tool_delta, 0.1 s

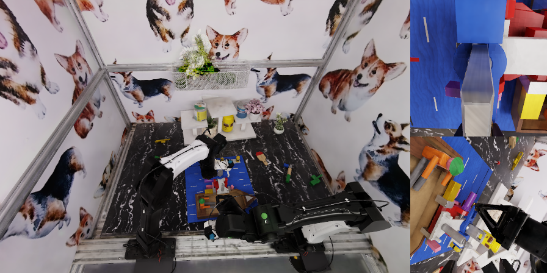R 52 667 262, -40 58 71, -51 -79 35, 33. L 5 753 420, 2 100 1, 16 1 -99, 20. Camera 863, -1 75 66, 100 2 0

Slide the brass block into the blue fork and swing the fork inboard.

R500500500500500500501 L511500500500504502480
